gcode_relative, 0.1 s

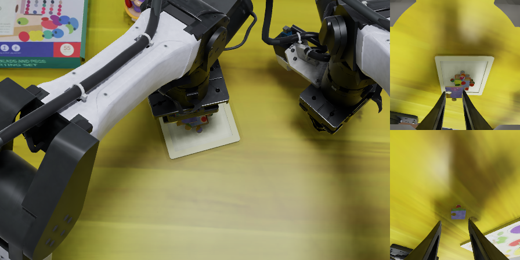R 289 -182 33, -4 -1 -100, 69 -72 -2, 45. L 286 26 47, -4 3 -100, 25 -97 -4, 28. Camera 1 0 853, 31 1 -95, 0 -100 -2

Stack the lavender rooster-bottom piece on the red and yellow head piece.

T1 G91 G1 X-0.2 Y0.0 Z-0.7 A0.0 B-0.1 C0.1 S46.4
T2 G91 G1 X-1.0 Y0.5 Z-3.8 A0.1 B0.1 C0.0 S22.6
